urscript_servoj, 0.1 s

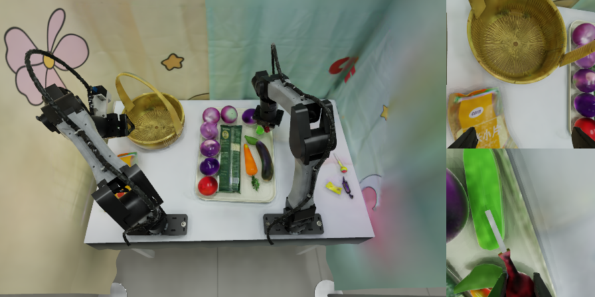R joints 14 112 86 -65 9 36, 357 -167 81, 2 -16 -99, -38 -92 14, 25. L joints 41 74 77 -78 30 34, 240 330 245, 50 -22 -84, -1 -97 25, 85. Camera -199 30 902, 49 -2 -87, -1 -100 2
servoj([0.2437, 1.9529, 1.4973, -1.1311, 0.1569, 0.6344]) # right
rq_move(188) # right
servoj([0.7209, 1.2919, 1.3440, -1.3602, 0.5155, 0.5950]) # left
rq_move(23) # left

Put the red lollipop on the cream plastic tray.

servoj([0.2643, 1.9849, 1.4682, -1.1467, 0.1923, 0.8200]) # right
rq_move(207) # right
rq_move(25) # left
